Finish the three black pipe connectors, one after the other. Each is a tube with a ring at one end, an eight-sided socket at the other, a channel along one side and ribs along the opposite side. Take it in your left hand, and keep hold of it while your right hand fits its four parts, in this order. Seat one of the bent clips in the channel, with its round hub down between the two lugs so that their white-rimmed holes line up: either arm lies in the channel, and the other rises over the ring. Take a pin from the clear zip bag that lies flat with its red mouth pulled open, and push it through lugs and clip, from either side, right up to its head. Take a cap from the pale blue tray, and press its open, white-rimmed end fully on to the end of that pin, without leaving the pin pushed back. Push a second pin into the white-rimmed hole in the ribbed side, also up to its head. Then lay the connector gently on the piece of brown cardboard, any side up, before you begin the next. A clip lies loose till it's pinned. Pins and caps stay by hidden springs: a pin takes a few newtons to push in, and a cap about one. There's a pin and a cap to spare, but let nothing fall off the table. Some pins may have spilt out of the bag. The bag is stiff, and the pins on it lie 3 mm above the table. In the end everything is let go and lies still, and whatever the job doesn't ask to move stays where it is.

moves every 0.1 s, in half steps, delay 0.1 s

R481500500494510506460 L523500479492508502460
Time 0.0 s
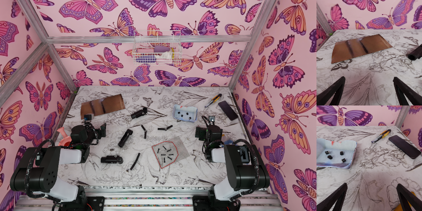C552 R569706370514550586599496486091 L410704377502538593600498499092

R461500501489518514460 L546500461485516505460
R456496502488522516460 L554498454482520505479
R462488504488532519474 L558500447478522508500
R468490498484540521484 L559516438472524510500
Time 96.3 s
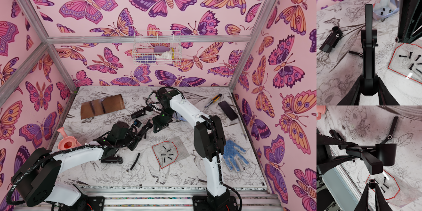C552 R496690355459587474562548562010 L472704354547567557577501436030

R478474508508500503491 L503488502
R480472509509500504491 L502488504
R486470507509502504491 L503488502
R491470506509502504491 L503492502
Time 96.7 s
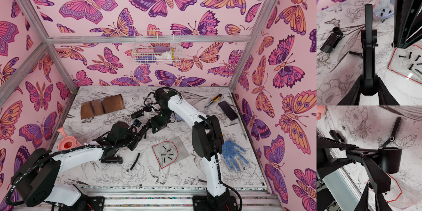C552 R494691355459587473562548562010 L472703355547566558577501436030

R490470508509502504491 L502494501
R491470506509500504491 L502494501
R491468506509500504491 L502494501
R491470506509500504491 L502494501
R491470506509500504491 L502496501
R493470507509500504491 L502496501
R491468506509500504491 L502496501
R491468506509500504491 L502496501
R491470506509500504491 L502496501
R491470506509500504491 L502496501
R491470506509500504491 L502496501
R486470510511502505491
R481472511510502506491
R477476514510502506491
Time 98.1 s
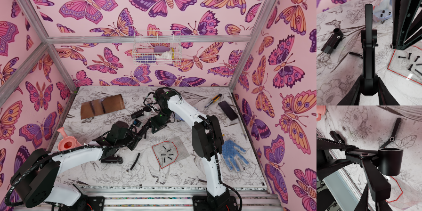C552 R493691356459587474562548562010 L472702355548566558577501436030

R482476513510502506491
R486478510508502505491
R490482508507502504491
R491482506507500504491
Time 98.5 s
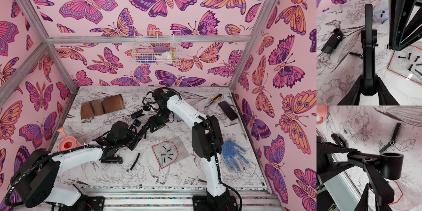C552 R492690356458587476562547562010 L472702355548566558577501436030

R491482506507500504491
R492482505507500504491
R492482505505500503491
R493482503505500503491
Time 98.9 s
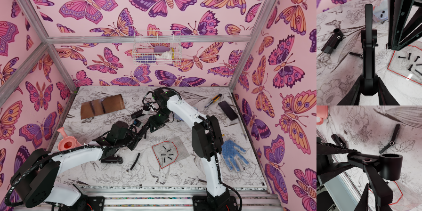C552 R492690357457587476562547562010 L472702355548566558577501436030

R493482503505500503491
R493482503505500503491
R493482503505500503491
R493482503505500503491
R493482503505500503491
R495482504
R498484503
R499488502
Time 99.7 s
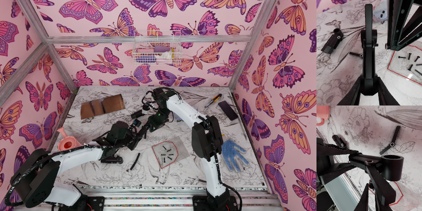C552 R491689357457587477562547563010 L472702355548566558577501436030

R499490502
R499488502
R499488502
R500490500
R500490500
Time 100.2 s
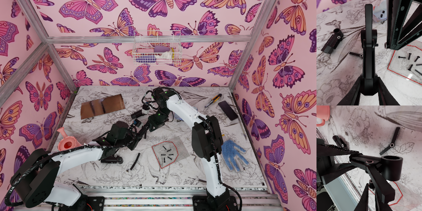C552 R491689357457587477562547563010 L472702355548566558577501436030

R500492500
R500492500
R500492500
R500492500
R500492500
R497492501
R494494501
R494494501
R496494502
R498494503
R500496504
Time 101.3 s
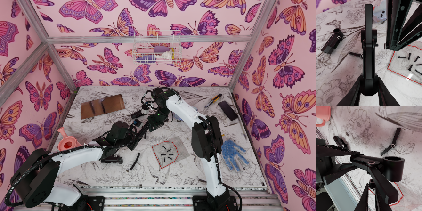C552 R490689357457587477562547563010 L472702355548566558577501436030

R499496502
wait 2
R498498503
R497498505
R497496505
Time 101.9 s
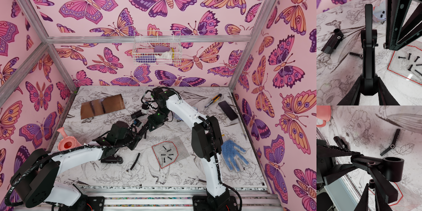C552 R490688358456587478562547563010 L472702355548566558577501436030

hold
R501506498
R502508497
R502508497
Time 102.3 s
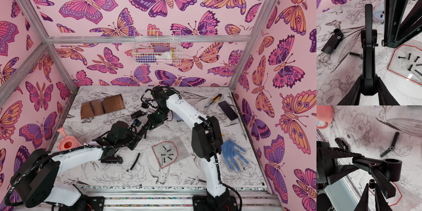C552 R489687358455587479561546564010 L472702355548566558577501436030

R502508497
R502508497
R502508497
R502508497
R502508497
R501508498
R502508497
R501504498
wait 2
